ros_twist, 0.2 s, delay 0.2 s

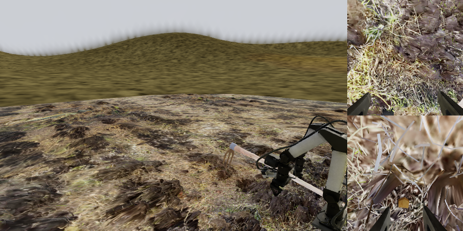R 339 -282 41, 3 -1 -100, 30 -95 2, 42. L 266 249 206, 15 -23 -96, 1 -97 23, 91. Camera -155 1408 876, 75 -62 -20, -64 -77 0

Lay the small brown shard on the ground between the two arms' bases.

right_twist: {linear: {x: -0.003, y: -0.002, z: -0.031}, angular: {x: 0.00, y: 0.02, z: 0.02}}
right_gripper: {position: 0.042}
left_twist: {linear: {x: 0.000, y: 0.000, z: 0.000}, angular: {x: 0.00, y: 0.00, z: 0.00}}
left_gripper: {position: 0.092}
